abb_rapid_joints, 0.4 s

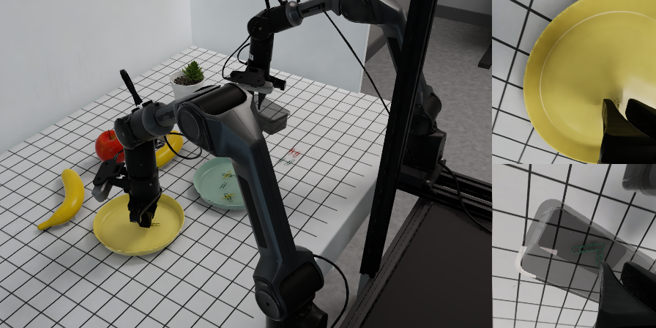R joints 4 118 -86 0 57 -100, 418 -264 49, 4 1 -100, 97 25 4, 19. L joints -14 115 -76 0 53 -39, 380 213 23, 8 -2 -100, 45 -89 5, 19. Camera -249 799 776, 44 -67 -59, -83 -55 1
T_ROB_R: MoveAbsJ [4.1,117.5,-86.0,-0.4,57.0,-100.5], vmax, fine, tool0;
T_ROB_R: g_MoveTo 19.4;
T_ROB_L: MoveAbsJ [-14.0,114.6,-75.7,-0.3,52.6,-39.1], vmax, fine, tool0;
T_ROB_L: g_MoveTo 19.2;

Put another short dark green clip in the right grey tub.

T_ROB_R: MoveAbsJ [11.1,109.7,-83.1,0.7,58.4,-92.3], vmax, fine, tool0;
T_ROB_R: g_MoveTo 20.8;
T_ROB_L: MoveAbsJ [-11.6,113.1,-80.9,-1.2,59.3,-38.3], vmax, fine, tool0;
T_ROB_L: g_MoveTo 19.9;
